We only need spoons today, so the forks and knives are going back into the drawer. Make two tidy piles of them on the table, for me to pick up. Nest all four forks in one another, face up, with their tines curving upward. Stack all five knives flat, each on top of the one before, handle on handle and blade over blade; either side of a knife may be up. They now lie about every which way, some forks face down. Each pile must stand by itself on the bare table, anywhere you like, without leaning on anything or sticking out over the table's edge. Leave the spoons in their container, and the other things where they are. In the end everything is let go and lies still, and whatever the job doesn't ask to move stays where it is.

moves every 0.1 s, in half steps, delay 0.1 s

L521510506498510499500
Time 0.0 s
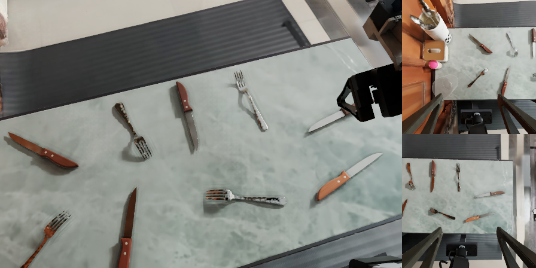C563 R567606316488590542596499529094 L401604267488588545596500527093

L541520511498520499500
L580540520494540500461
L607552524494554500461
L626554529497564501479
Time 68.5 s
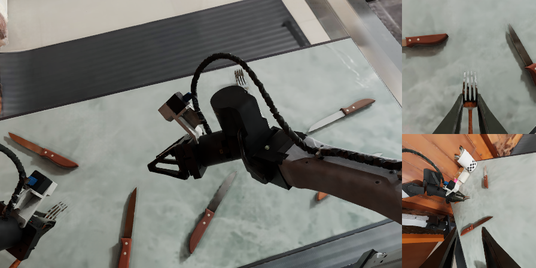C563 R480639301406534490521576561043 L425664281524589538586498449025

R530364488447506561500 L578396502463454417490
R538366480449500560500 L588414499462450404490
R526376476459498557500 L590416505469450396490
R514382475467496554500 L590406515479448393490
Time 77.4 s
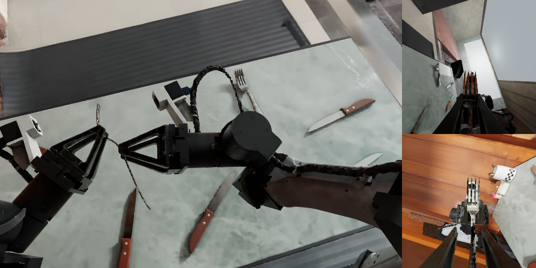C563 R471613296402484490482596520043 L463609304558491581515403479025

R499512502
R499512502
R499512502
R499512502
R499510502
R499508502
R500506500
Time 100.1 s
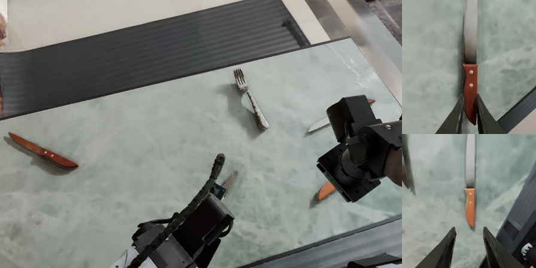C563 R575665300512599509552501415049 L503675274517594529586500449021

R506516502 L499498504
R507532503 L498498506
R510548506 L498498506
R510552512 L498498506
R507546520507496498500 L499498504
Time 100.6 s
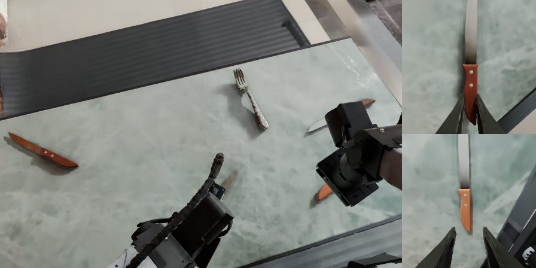C563 R577671298513599505551497414049 L503675274517594529586500449021

R505540526509494499500
R505530527511494500500
R505522526509496499500
R503512520508496501500
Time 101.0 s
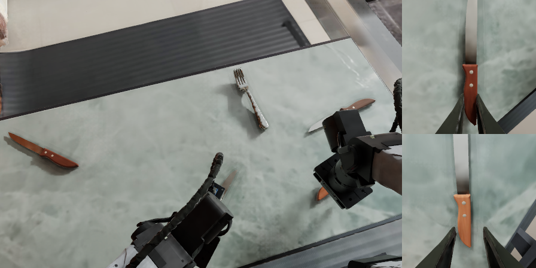C563 R578678299513599505551498414049 L502675275517594529586500450021

R500504517506496500500
R499502513506496500500
R500500511504496500500
R499500508
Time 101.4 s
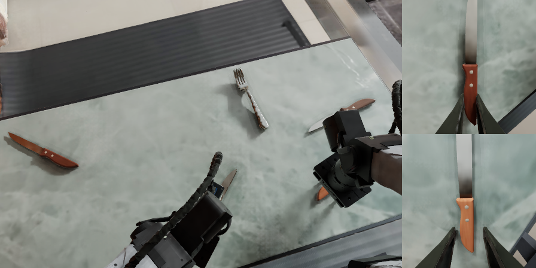C563 R578679300513599507550499414049 L502675275517594529586500450021

R500500506
R500500506
R500500506
R500500506
R500500506
R500500504
R500500504
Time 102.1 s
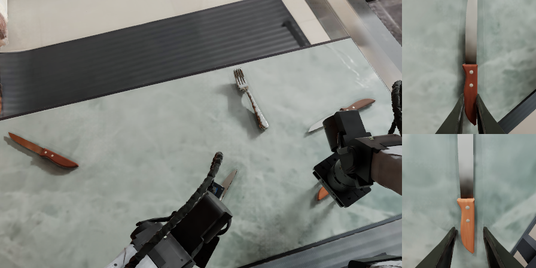C563 R578679300513599508551500414049 L502675275517594529586500449021

hold
hold
hold
hold
R502500501500498500460 L502498501502498501528
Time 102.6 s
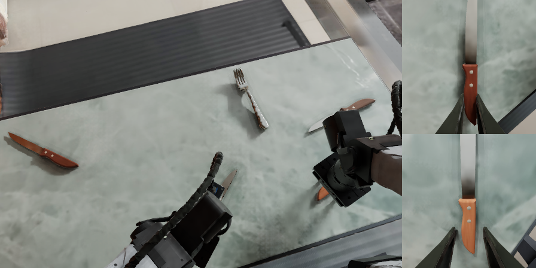C563 R578679300513599508552500414049 L502675275517594529586500449021

R502500501500498500460 L500498500502498501528
R500500500500500500471 L500498500500498500524
R500500500500500500481
R500500500500500500481
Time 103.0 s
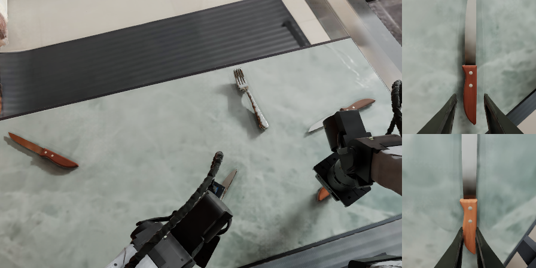C563 R578679301513599508553500415021 L503675275517594530586500449048

R500500500500500500481 L499502497
R496476499 L494480498
R493454497 L492458499
R474412490 L469424509499490502500
R456378485504496501490 L446394518499480502500
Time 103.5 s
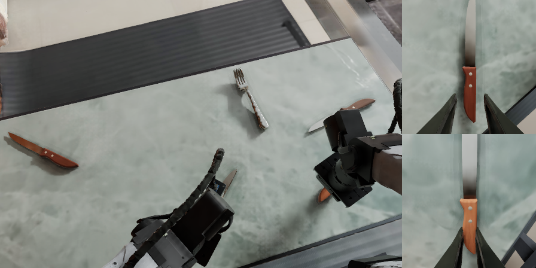C563 R577676300513599508553499415021 L503672276517594530586500450048

R418390462502490501490 L403406536500454500500
R395422434496486499490 L373434546499432502500
R378464411488484498490 L347478547494414504500
R376480410490488498490 L342502549491406507500
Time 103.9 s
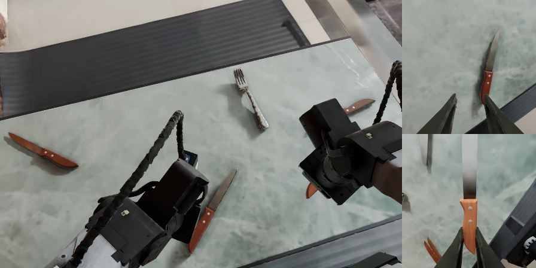C563 R562661297511599513565503424021 L490659285513593535595498470048

R375484422496492499490 L346504550494404504500
R373484430498492499490 L351502554497402503500
R369486435500492500490 L353506555497400503500
R368484437502492501490 L355514556494400504500
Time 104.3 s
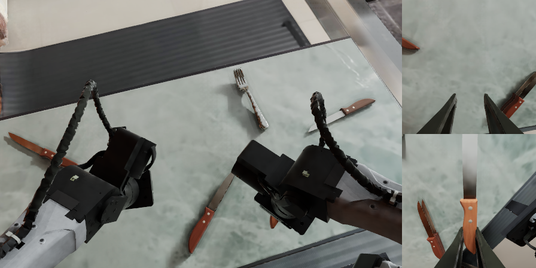C563 R539660283510599512577500437021 L467658298496593535598497518048

R372486438501492503490 L354516551493400506500
R377490440499492502490 L353516549493400506500
R398502454499494502490 L358514542493406506500
R412512466498496499490 L364516536492410505500
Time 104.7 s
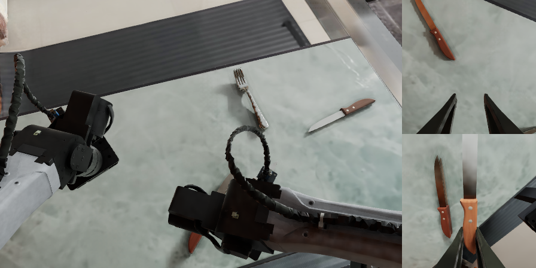C563 R517660274508599514585501447021 L444658312481594529578496563048

R444522485 L387526521490426505500
R460524498 L407538509490440505500
R478514500499506504490 L440546490487462506500
R485502499500506504490 L461548485487478506500
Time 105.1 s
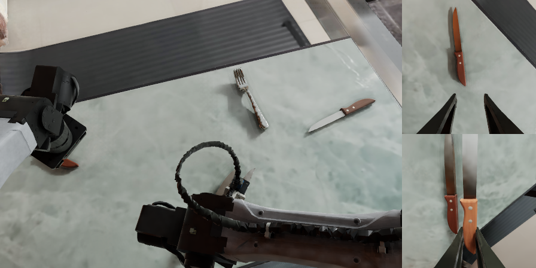C563 R509665272509599514586499449021 L425661321473594522550495586048

R491496496499506504490 L480534484489488506500
R495496496 L489520485492494505500
R497496497 L490512486493494506500
R497496497 L490510486493496506500
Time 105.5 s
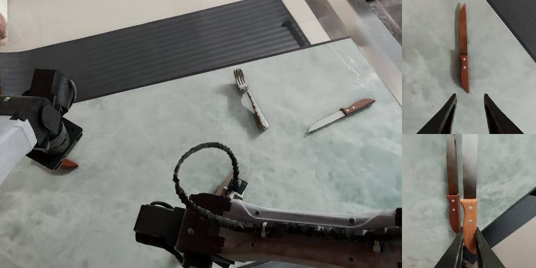C563 R508665272508599514586500448021 L423665321472594518545497589048

R497496497 L490510486493496506500
R497496497 L490510486493496506500
R497496497 L490510486493496506500
R498496495 L490510486493496506500
R498496495 L492510486493496506500
R500496496 L494512487494496504500
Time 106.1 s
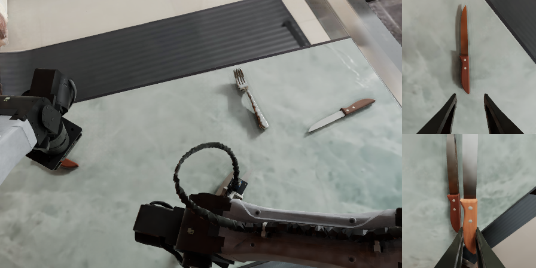C563 R507665272508599514585501447021 L422665321470594518545497589048

R501498496 L498510489495498502500
R501498496 L500510489
R502498494 L500508489
R502498494 L500508489
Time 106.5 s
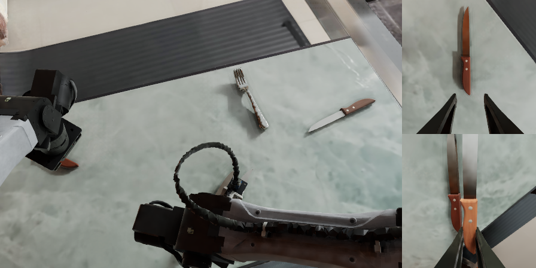C563 R507665272507599514585501447021 L422665320469594517544498590048

R501498496 L500508489
R503498497 L500510489
R504500495 L500508489
R504500495 L500508489
R504500495 L500508489
R504500495 L500508489
R504500495 L500508489
R504500495 L500508489
R503500497 L501506492
L501502496
hold
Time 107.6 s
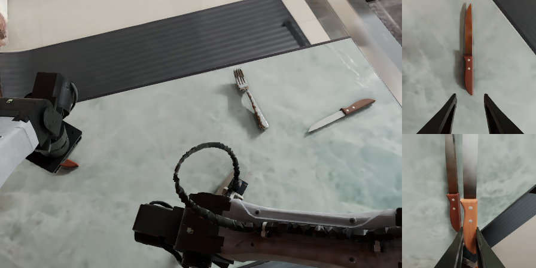C563 R507665272508599513585500447021 L422666319469594515544500590048

hold
hold
R481508510 L496514500
R467518519 L489530502
R458528527 L481546504
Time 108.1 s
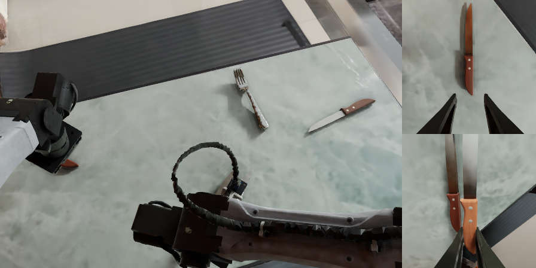C563 R506665272509599513585500447021 L421667319469594515543500590048

R458534527501498503490 L477554510500498500500
R468530522 L479550516
R476528517502496505490 L482544519
R485516511502496505490 L488532515
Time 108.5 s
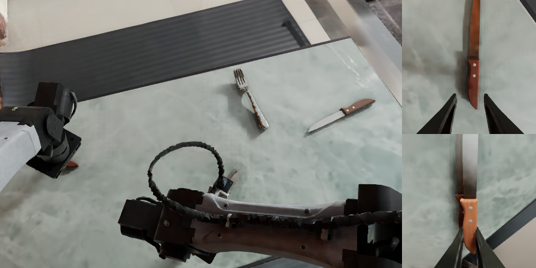C563 R501670274510599512584498446021 L418675318468594512541502591048

R490510509502496505490 L490524515504504500500
R495506509 L495514513504504500500
R497506507 L498510512504506500500
R500506506 L499506508
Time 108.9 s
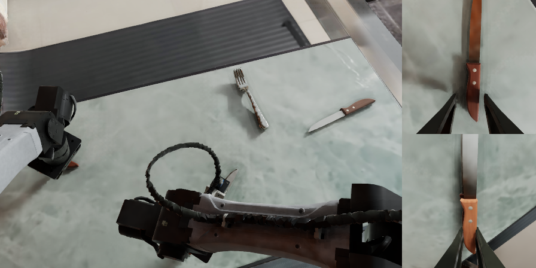C563 R500671275508599513584500446021 L417678319468594513541501591048

R500506506 L499504508
R502506507 L499500508
R502506507 L499500508
R502506507 L500500506
